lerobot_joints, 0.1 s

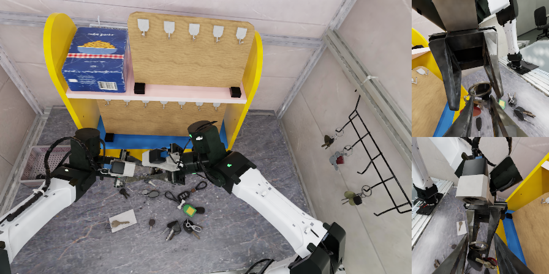R joints 37 93 84 -27 -43 -41, 284 53 304, 7 91 -41, 97 4 25, 42. L joints -16 91 58 4 80 51, 290 49 272, -13 -99 -6, -90 14 -41, 26. Camera 1 2 861, 57 -16 -81, -9 -99 14
{"right_j1.pos": 37.1, "right_j2.pos": 92.8, "right_j3.pos": 84.1, "right_j4.pos": -26.8, "right_j5.pos": -42.8, "right_j6.pos": -41.3, "right_grip.pos": 45, "left_j1.pos": -15.9, "left_j2.pos": 90.8, "left_j3.pos": 58.1, "left_j4.pos": 4.4, "left_j5.pos": 80.2, "left_j6.pos": 51.2, "left_grip.pos": 28}

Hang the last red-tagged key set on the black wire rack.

{"right_j1.pos": 37.1, "right_j2.pos": 92.8, "right_j3.pos": 83.5, "right_j4.pos": -27.2, "right_j5.pos": -43.8, "right_j6.pos": -41.5, "right_grip.pos": 30, "left_j1.pos": -15.9, "left_j2.pos": 90.6, "left_j3.pos": 58.2, "left_j4.pos": 4.2, "left_j5.pos": 80.0, "left_j6.pos": 51.2, "left_grip.pos": 17}
